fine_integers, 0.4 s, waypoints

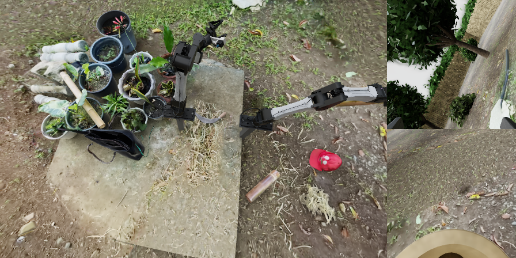R 158 -926 734, 25 -90 -35, -93 -13 -33, 53. L 463 46 746, 62 -74 25, -11 -40 -91, 90. Camera -410 110 1578, 28 3 -96, 13 -99 1
15794,-92608,73435,15022,-16472,13761,5311,46291,4636,74607,-8893,15367,-22542,8991

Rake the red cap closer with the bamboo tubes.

-3041,-98088,68627,13466,-14883,10627,1230,46295,4635,74595,-8892,15372,-22535,8938
